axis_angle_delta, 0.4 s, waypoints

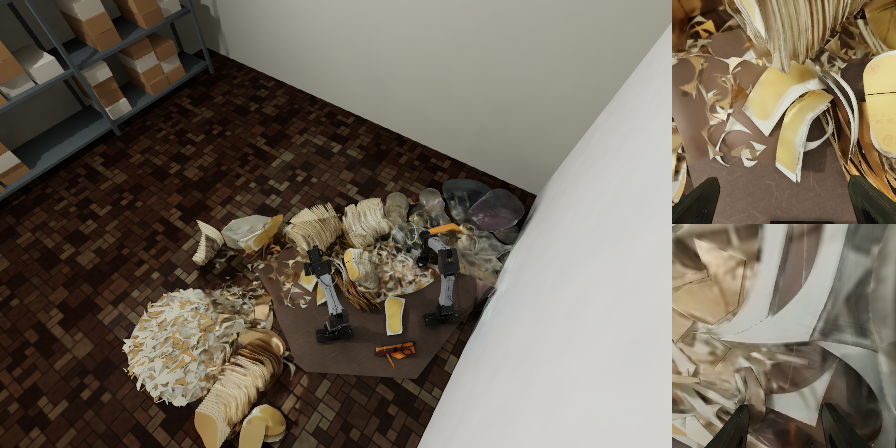R 358 -291 20, -12 11 -99, 83 -53 -16, 52. L 274 360 321, 48 1 -88, 1 -100 -1, 92. Camera -552 382 1973, 55 -8 -83, -15 -99 0

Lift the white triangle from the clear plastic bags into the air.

right position: -0.2 0.0 -1.1; rotation: 0.04 1.00 -0.01 1.0; gripper: 4.7
left position: 0.0 0.0 0.0; rotation: -0.20 -0.94 -0.28 0.1; gripper: 9.2
